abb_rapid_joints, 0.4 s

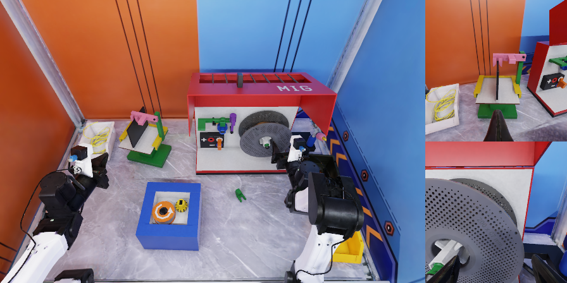R joints -9 108 34 77 -15 0, 464 -335 168, 99 11 4, 11 -99 1, 82. L joints 3 52 26 22 18 2, 338 268 257, 96 -26 -8, -26 -97 -1, 0. Camera -127 -58 873, 65 -1 -76, -1 -100 0
T_ROB_R: MoveAbsJ [-9.1,108.1,34.3,76.7,-15.2,-0.3], vmax, fine, tool0;
T_ROB_R: g_MoveTo 82.0;
T_ROB_L: MoveAbsJ [2.9,51.9,25.5,22.1,17.7,1.7], vmax, fine, tool0;
T_ROB_L: g_MoveTo 0.0;

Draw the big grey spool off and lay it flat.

T_ROB_R: MoveAbsJ [-8.1,109.7,36.7,72.8,-13.9,-0.3], vmax, fine, tool0;
T_ROB_R: g_MoveTo 81.7;
